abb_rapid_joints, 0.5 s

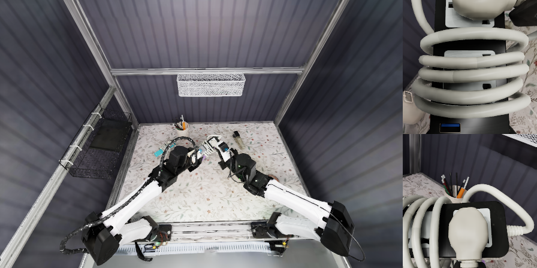R joints 46 69 47 12 15 -13, 316 -41 291, 85 50 -18, 53 -81 25, 11. L joints -38 70 57 -15 -1 27, 310 62 258, 70 -54 -47, -71 -57 -40, 49. Camera -86 49 912, 63 -1 -78, -2 -100 -1
T_ROB_R: MoveAbsJ [45.7,69.3,47.0,11.7,15.2,-12.8], vmax, fine, tool0;
T_ROB_R: g_MoveTo 11.3;
T_ROB_L: MoveAbsJ [-38.4,69.8,56.6,-14.9,-0.8,26.9], vmax, fine, tool0;
T_ROB_L: g_MoveTo 48.6;

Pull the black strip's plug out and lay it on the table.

T_ROB_R: MoveAbsJ [40.9,70.8,47.6,8.6,6.0,-6.0], vmax, fine, tool0;
T_ROB_R: g_MoveTo 0.0;
T_ROB_L: MoveAbsJ [-38.5,69.7,56.0,-17.2,-1.2,28.5], vmax, fine, tool0;
T_ROB_L: g_MoveTo 7.0;
